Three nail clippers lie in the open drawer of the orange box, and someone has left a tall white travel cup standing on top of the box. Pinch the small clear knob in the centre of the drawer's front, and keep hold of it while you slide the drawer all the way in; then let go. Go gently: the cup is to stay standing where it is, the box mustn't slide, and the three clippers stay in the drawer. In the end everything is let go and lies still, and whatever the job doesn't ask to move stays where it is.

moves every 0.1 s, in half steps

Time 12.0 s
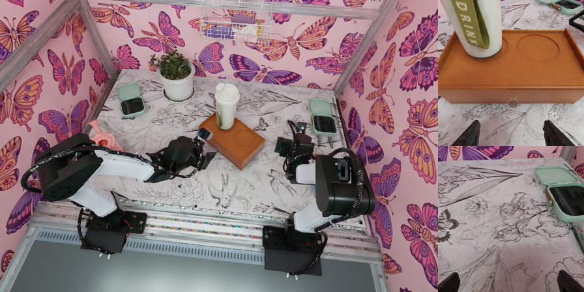C557 R586695386519544588598497481091 L499690369559550563573500432059

L489516489495500507500
L493508491
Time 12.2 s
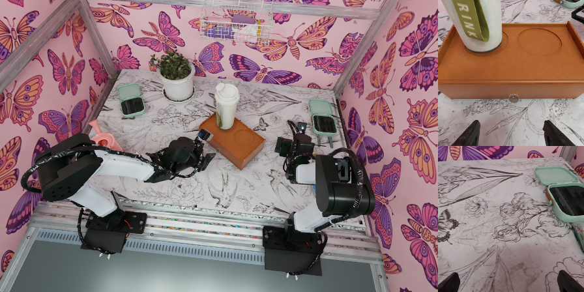C557 R586695386519544588598497481091 L498691368558552563573500432059

L495502493
L495502493
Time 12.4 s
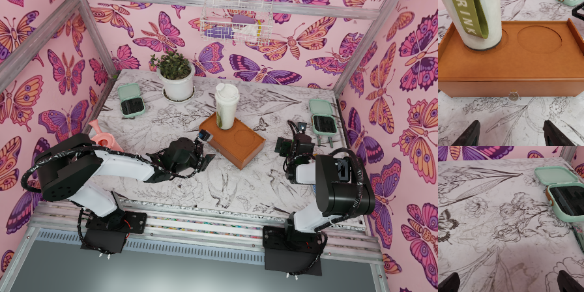C557 R586695386519544588598497481091 L498692368558553562573501432059

L498498496
L498494498
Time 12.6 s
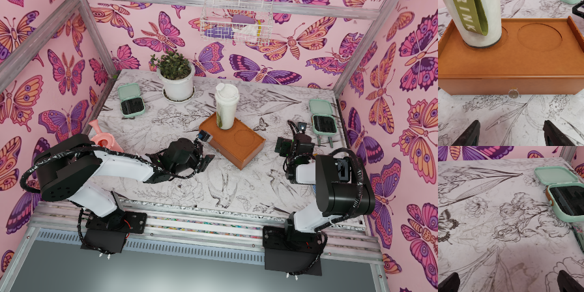C557 R586695386519544588598497481091 L498692367557553562573500432059

L500494500
hold
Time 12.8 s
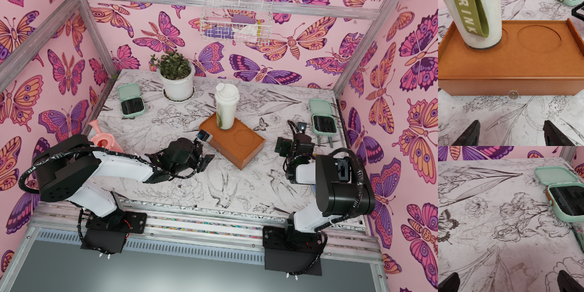C557 R586695386519544588598497481091 L498691367558553562573500432059

hold
hold
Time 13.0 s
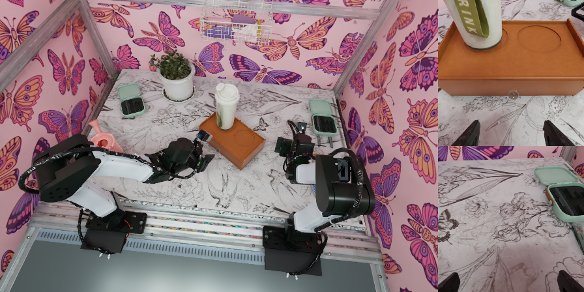C557 R586695386519544588598497481091 L498691367558553562573500432059

hold
hold
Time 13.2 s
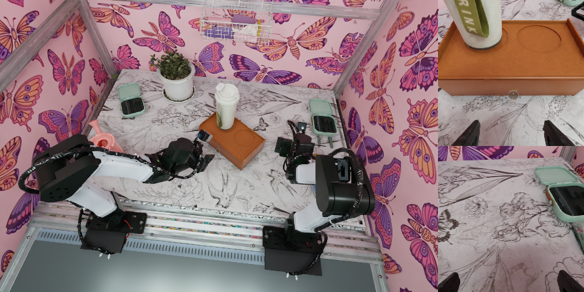C557 R586695386519544588598497481091 L498691367558553562573500432059

hold
hold
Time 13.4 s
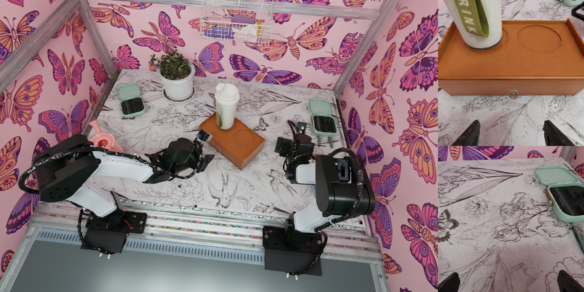C557 R586695386519544588598497481091 L498691367558553562573500432059

hold
hold
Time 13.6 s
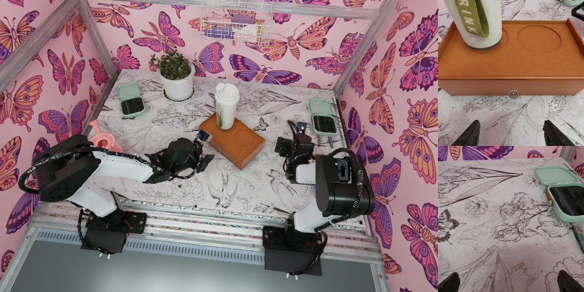C557 R586695386519544588598497481091 L498691367558553562573500432059

hold
hold
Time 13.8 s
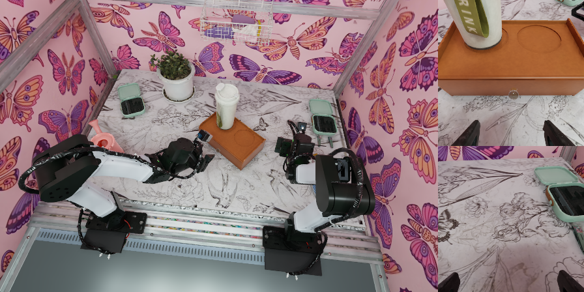C557 R586695386519544588598497481091 L498691367558553562573500432059

hold
hold
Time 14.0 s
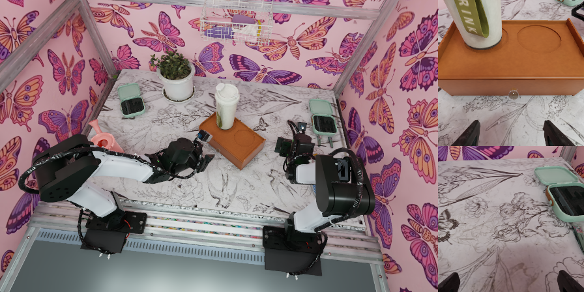C557 R586695386519544588598497481091 L498691367558553562573500432059

done
